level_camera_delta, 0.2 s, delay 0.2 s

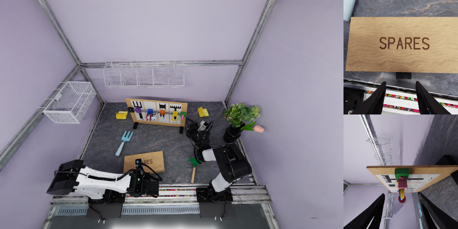R 94 710 514, -42 0 91, -1 100 0, 66. L -177 827 206, -9 87 49, 99 1 16, 57. Camera 886, -1 77 63, 100 1 0

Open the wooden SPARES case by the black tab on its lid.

R500500500500500500499 L505516507500502499499
